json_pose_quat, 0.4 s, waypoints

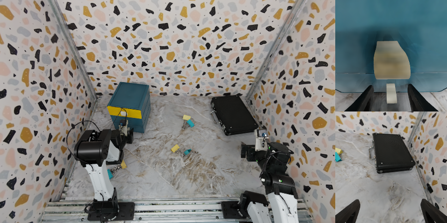R 233 -346 210, 88 -14 -46, -7 -98 16, 89. L 427 287 43, 93 -15 -34, -16 -99 0, 50. Camera -147 76 874, 66 -3 -75, -1 -100 3
{"right": {"position": [0.233, -0.346, 0.210], "rotation": [0.088, 0.855, 0.013, 0.510], "gripper": 0.089}, "left": {"position": [0.427, 0.287, 0.043], "rotation": [0.046, 0.815, -0.064, 0.575], "gripper": 0.050}}

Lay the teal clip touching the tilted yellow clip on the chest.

{"right": {"rotation": [0.087, 0.855, 0.013, 0.510]}, "left": {"position": [0.389, 0.292, 0.041], "rotation": [0.039, 0.819, -0.065, 0.569]}}
